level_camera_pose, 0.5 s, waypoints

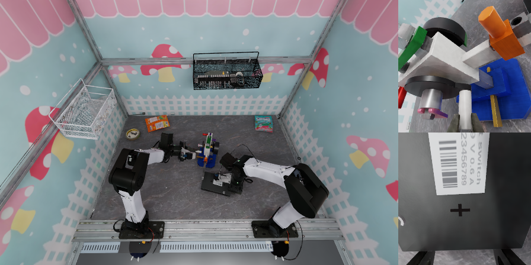R 187 855 318, 2 100 -1, 26 1 97, 62. L -19 781 495, 91 36 19, -12 70 -70, 12. Camera 876, 0 78 63, 100 0 0
R547714330502600499526501597062 L495695374591536519488570430012

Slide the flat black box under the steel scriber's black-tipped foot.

R541714330500600499526501596062 L495695374592535519488570430000
